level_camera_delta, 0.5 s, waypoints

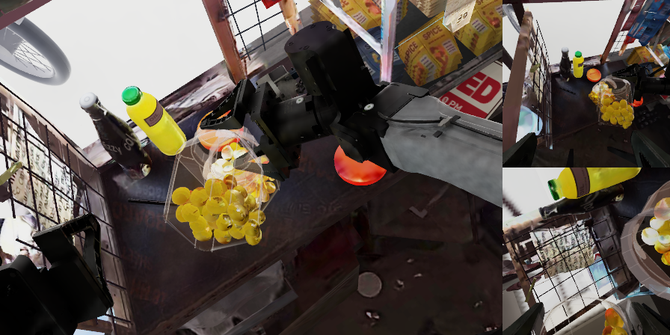R -148 536 298, -94 34 -1, 33 90 -29, 81. L -240 319 102, -10 62 78, 97 -11 21, 92. Camera 744, -19 88 43, 98 21 0

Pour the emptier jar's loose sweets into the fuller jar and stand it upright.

R498516506469493500459 L500500500500500500500
